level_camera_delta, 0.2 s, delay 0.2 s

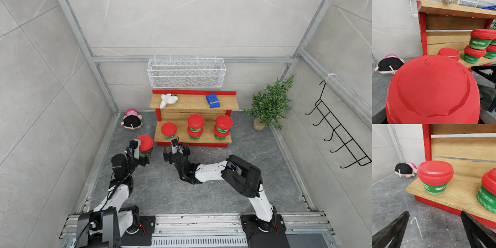R -66 772 481, -32 24 92, 94 -2 34, 94. L -214 720 444, 36 18 92, 93 -2 -36, 77. Camera 879, 0 77 64, 100 0 0

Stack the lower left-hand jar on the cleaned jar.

R495503510499498498501 L500500500500500500459
